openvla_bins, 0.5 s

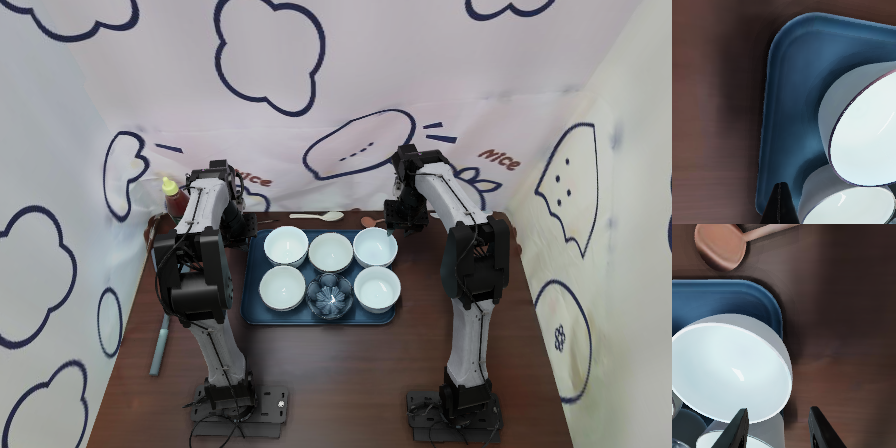R 156 21 984, -12 58 81, 99 8 9, 40. L -224 57 960, 11 56 82, 98 -18 -2, 0. Camera 925, 2 -57 -82

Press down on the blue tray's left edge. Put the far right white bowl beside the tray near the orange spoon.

128 135 136 128 128 128 107 130 150 146 128 128 128 0
